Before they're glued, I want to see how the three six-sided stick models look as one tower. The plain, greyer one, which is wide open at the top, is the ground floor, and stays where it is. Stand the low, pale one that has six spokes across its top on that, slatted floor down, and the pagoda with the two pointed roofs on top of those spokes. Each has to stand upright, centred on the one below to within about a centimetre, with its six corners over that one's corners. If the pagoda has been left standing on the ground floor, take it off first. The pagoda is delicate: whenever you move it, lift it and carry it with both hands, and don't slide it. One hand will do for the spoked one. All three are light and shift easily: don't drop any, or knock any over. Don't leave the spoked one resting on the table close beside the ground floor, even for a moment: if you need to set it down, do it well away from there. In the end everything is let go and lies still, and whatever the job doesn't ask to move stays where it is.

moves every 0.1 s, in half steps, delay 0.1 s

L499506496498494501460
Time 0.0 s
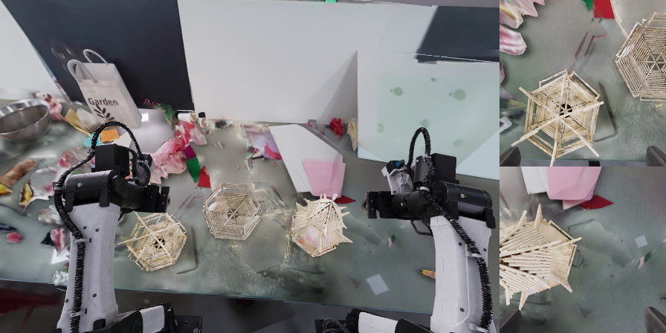C550 R598639334501588547600499500094 L433640335501589545600500497094

L500514494498488499460
L498528486494474500460
L498534480494462502477
L495530476499454504487
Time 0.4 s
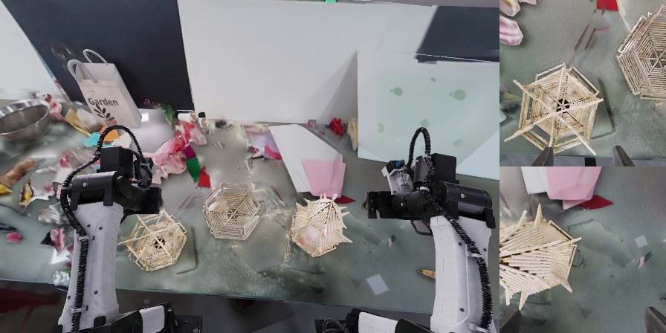C550 R598639334501588547600499500094 L433644334500592540600499502039

L488526474504448507500
L482526476509444508500
L481528479509444508500
L479530479511444509500
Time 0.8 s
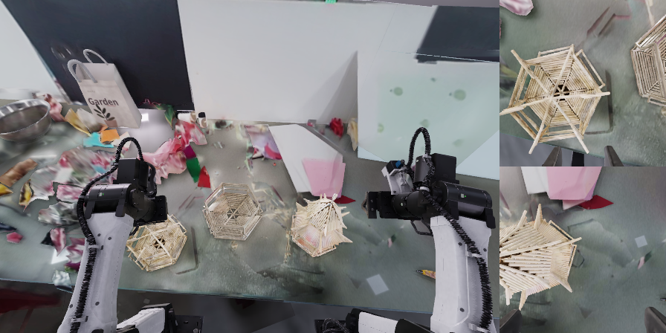C550 R598639334501588547600499500094 L434652329491593536597501523032

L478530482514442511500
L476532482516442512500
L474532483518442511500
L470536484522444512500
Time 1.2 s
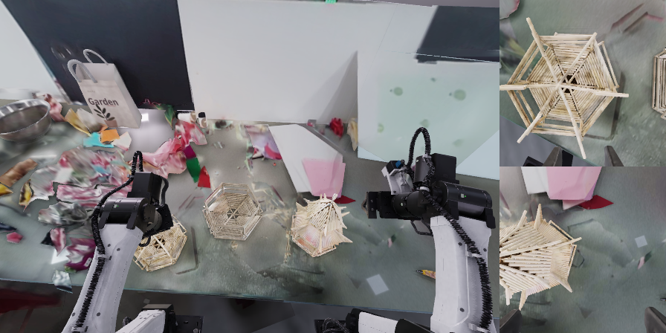C550 R598639334501588547600499500094 L433660325479592532589504546032

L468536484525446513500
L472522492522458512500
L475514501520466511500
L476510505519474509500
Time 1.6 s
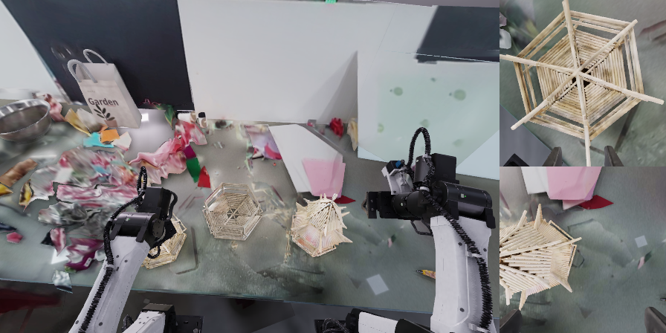C550 R598639334501588547600499500094 L431668322468590531577505564032

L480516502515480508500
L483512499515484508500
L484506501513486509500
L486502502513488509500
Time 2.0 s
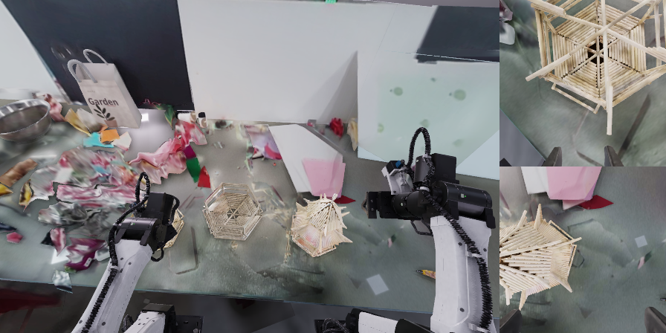C550 R598639334501588547600499500094 L430673321465588531571504570032

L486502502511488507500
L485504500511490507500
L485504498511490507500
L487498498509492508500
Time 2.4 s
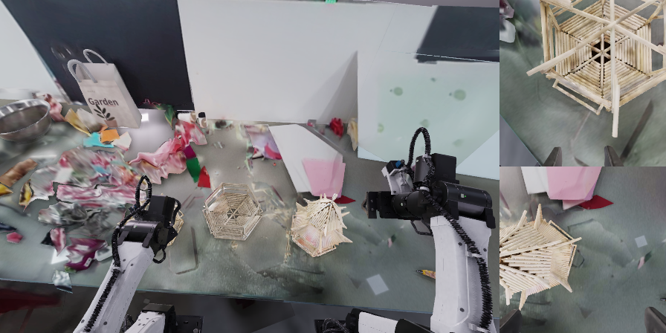C550 R598639334501588547600499500094 L429676321463587532568503573032

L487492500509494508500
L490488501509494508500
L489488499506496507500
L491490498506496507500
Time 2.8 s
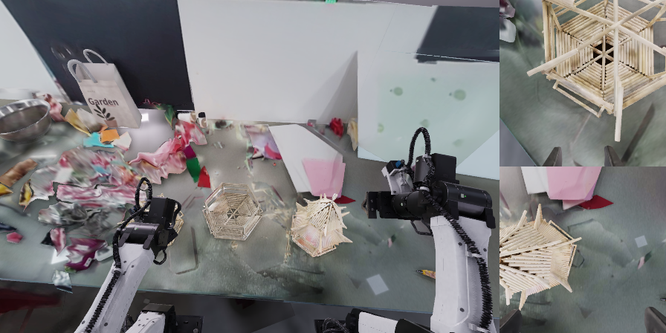C550 R598639334501588547600499500094 L429676321462587533567502574032

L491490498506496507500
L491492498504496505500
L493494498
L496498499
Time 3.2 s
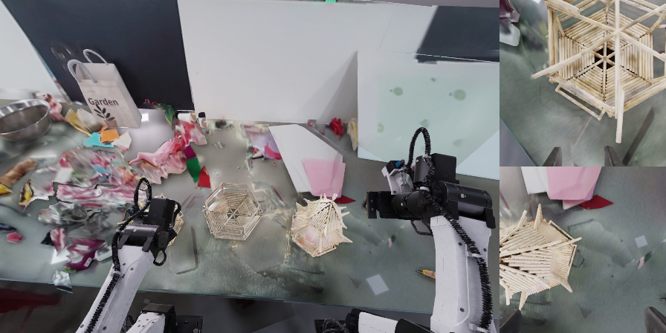C550 R598639334501588547600499500094 L428675321460585534566502575032

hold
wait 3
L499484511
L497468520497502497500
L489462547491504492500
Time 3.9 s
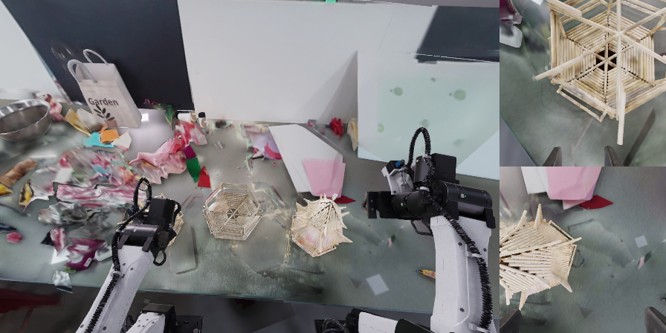C550 R598639334501588547600499500094 L428674322459584534566502575032

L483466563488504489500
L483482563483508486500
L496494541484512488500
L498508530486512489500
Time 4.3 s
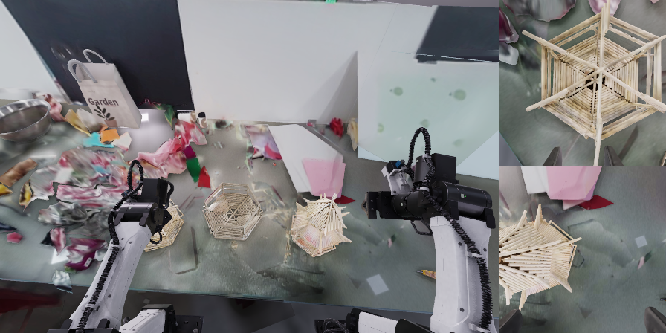C550 R598639334501588547600499500094 L424668332460586532564501577032

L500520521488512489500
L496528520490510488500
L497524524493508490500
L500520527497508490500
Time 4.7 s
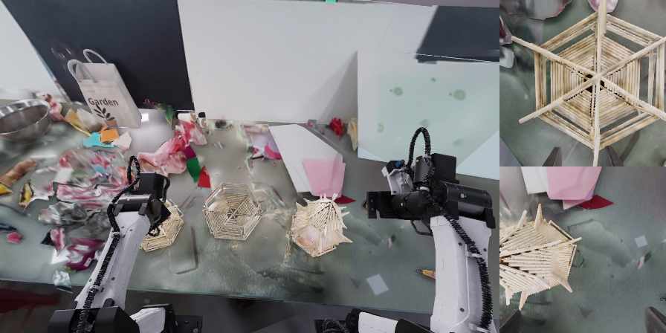C550 R598639334501588547600499500094 L422671334463589528566504575032

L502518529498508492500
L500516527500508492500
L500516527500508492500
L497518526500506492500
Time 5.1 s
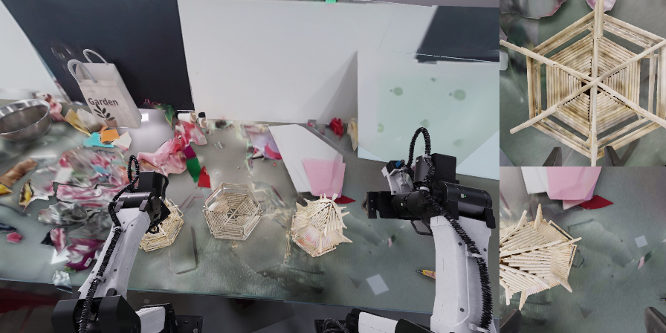C550 R598639334501588547600499500094 L421673336464589528566503575032

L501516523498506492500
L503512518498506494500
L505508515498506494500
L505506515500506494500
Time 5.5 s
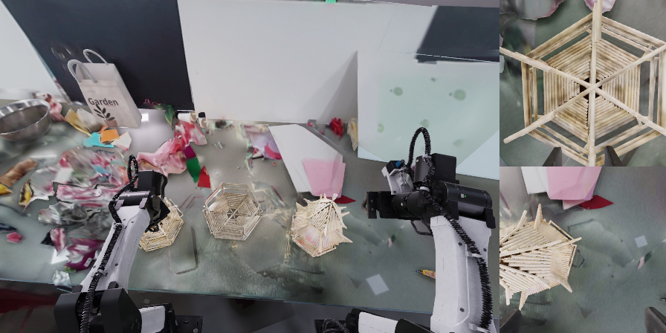C550 R598639334501588547600499500094 L420674338465590527566503575032

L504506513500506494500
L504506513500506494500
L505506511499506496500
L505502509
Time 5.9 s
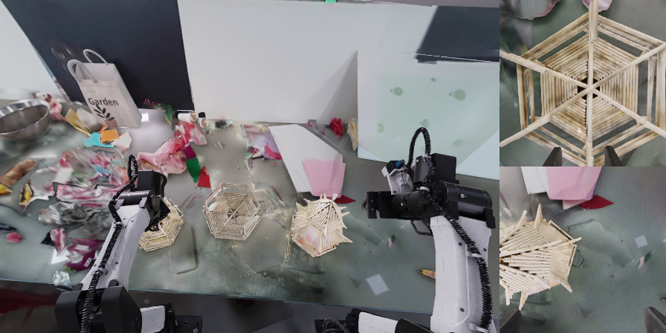C550 R598639334501588547600499500094 L420675338467590527568503574032

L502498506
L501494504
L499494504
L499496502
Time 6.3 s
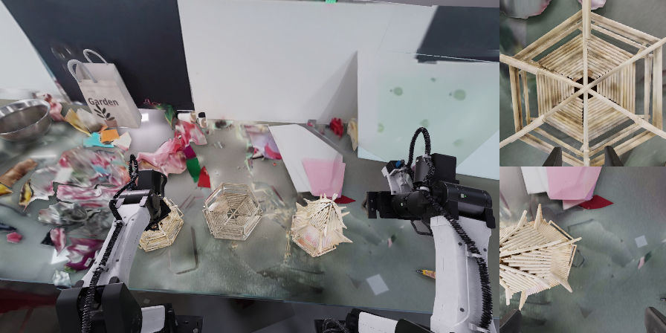C550 R598639334501588547600499500094 L421676339468591528569502572032

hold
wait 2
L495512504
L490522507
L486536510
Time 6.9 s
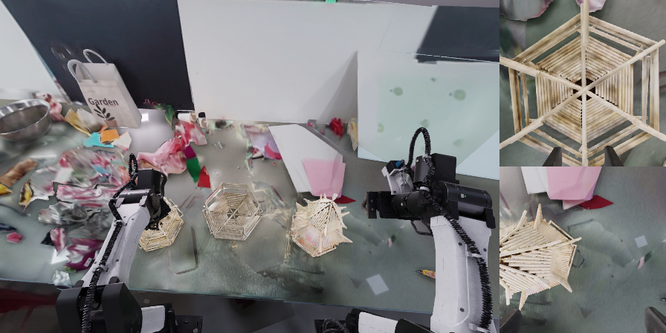C550 R598639334501588547600499500094 L421675340468590529569502572032

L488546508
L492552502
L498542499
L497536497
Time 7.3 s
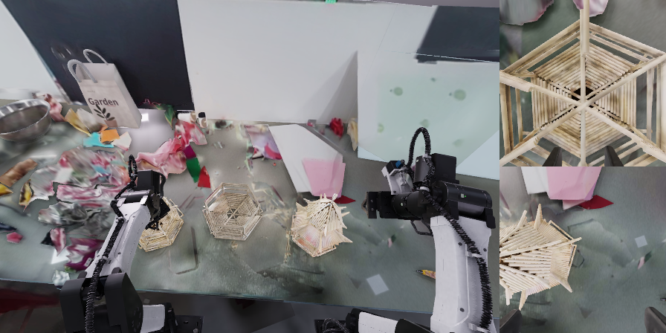C550 R598639334501588547600499500094 L419679342467590529569501573032

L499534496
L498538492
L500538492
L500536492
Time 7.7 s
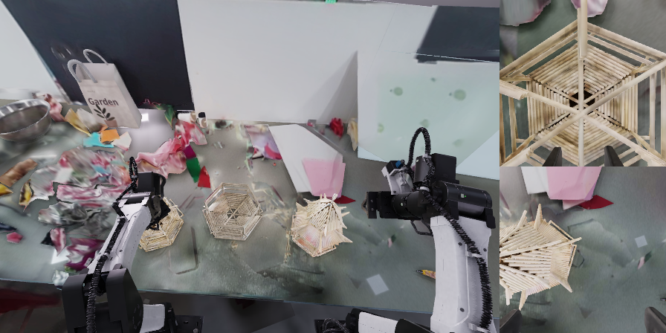C550 R598639334501588547600499500094 L418682343467590530569501573032

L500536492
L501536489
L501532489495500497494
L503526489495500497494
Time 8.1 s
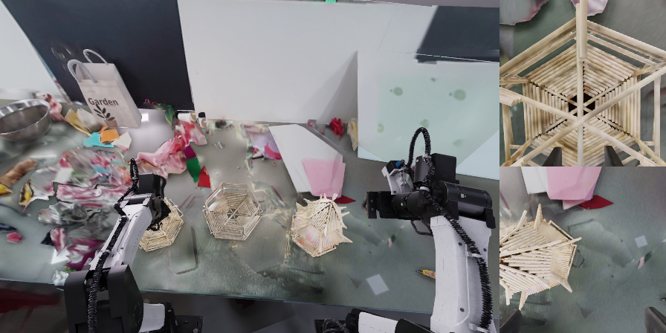C550 R598639334501588547600499500094 L418684344467590530569501573031

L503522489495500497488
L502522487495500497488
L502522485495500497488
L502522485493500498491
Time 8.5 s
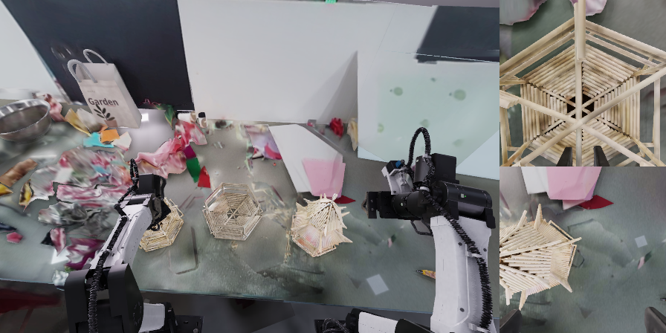C550 R598639334501588547600499500094 L418685344468590530569500573014

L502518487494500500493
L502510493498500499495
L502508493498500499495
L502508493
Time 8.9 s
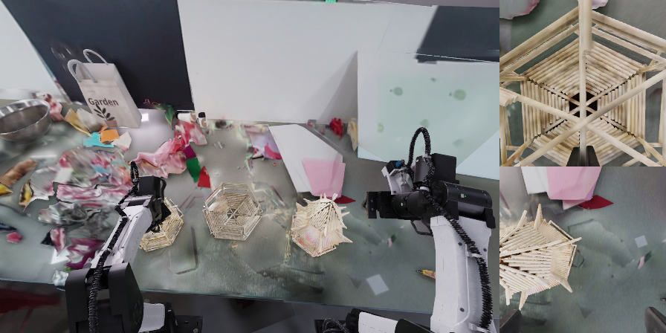C550 R598639334501588547600499500094 L418686343468590529569501573005

L502508493
L502508493498500501504
L502508493
L502508493
L502508493
L502508493
L502508493
L502508493
L502508493
L502496493
L502486493
L502458493498508501500
L502432493498516501500
L505396494498530501500
L508370498502540501500
L523360501507548502500
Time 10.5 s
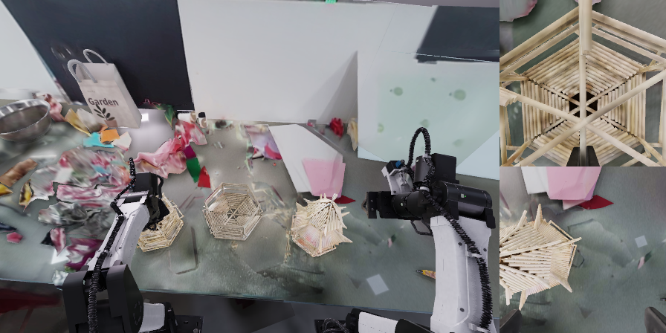C550 R598639334501588547600499500094 L418681343472592528574503567005

L541362498507552502500
L564380498504556501500
L581394499504556501500
L594412501504556499500
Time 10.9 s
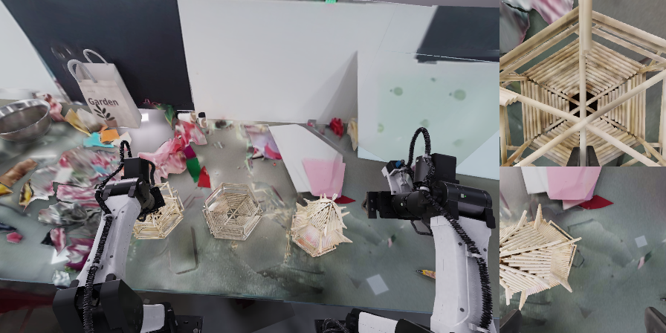C550 R598639334501588547600499500094 L422665345479591535588502548005

L599422502504554499500
L573436501504540499500
L570444504504538501500
L576450509504538501500
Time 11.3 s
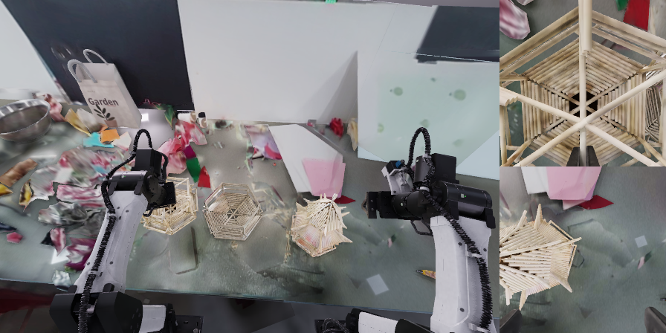C550 R598639334501588547600499500094 L435657346489591539597501525005

L566456510504532501500
L573458514506536498500
L575456515506538498500
L565458514506532498500
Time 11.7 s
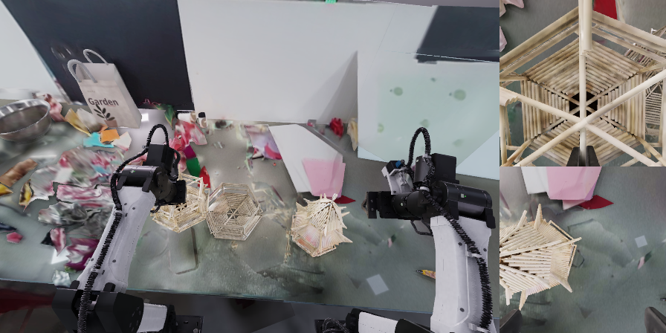C550 R598639334501588547600499500094 L444654348495592540600502507005

L575458515506536498500
L579460514506538498500
L570464512506534498500
L577464514507536496500
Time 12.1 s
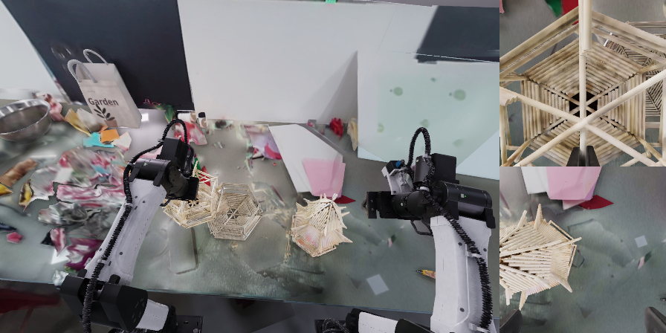C550 R598639334501588547600499500094 L455652351502592540599502490005

L579464514505538496500
L570464512507534496500
L579468514507538494500
L583472513505540496500
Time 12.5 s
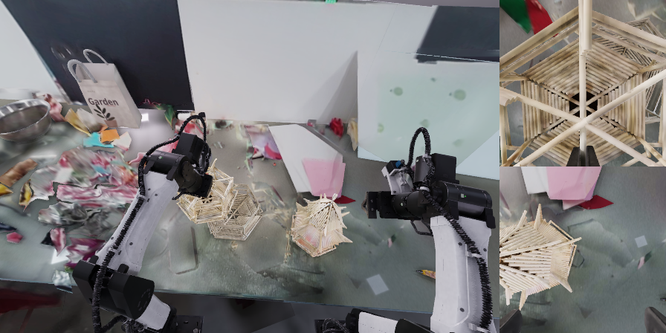C550 R598639334501588547600499500094 L465651354509592538596502473005

L573472514507534496500
L572484512507534494500
L563490508507532494500
L562490513507532494500
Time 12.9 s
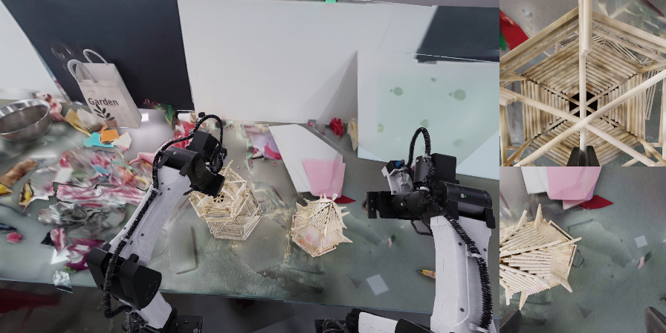C550 R598639334501588547600499500094 L474652356515593535591501458005

L559486516508528493500
L547486517512522492500
L534486515514516492500
L527486513514512492500
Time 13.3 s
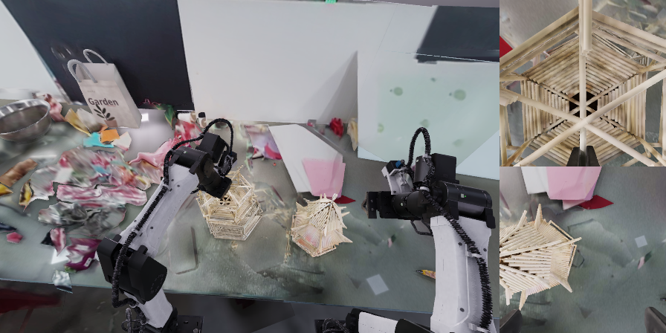C550 R598639334501588547600499500094 L480656356518593531585501448005

L523494508512510492500
L523492506510510491500
L523488506512510490500
L523484506512508490500
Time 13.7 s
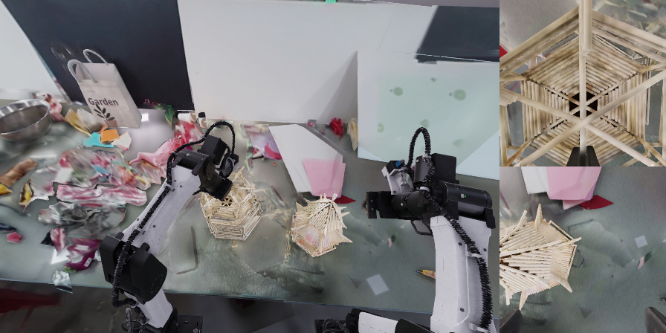C550 R598639334501588547600499500094 L481659358519593531584501445005

L520484503510508493500
L516482497508506493500
L515480493507506494500
L514478492507504494500
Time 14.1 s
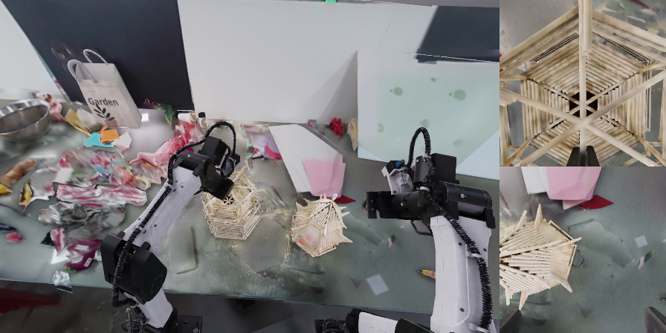C550 R598639334501588547600499500094 L481660359521592533583501444005

L514478490507504494500
L514478490507504494500
L514478490505504494500
L512476490505504494500
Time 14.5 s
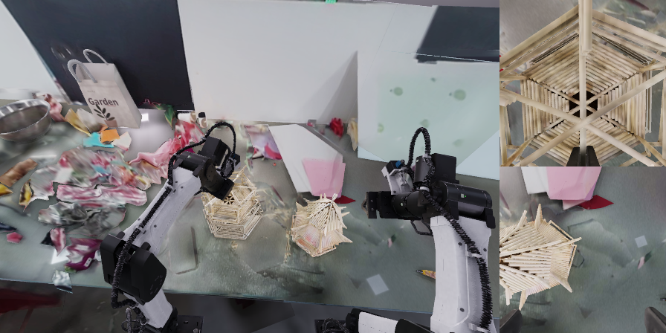C550 R598639334501588547600499500094 L482661359521592533583501444005

L510476491505504494500
L504478493505502496500
L501480496
L499490498
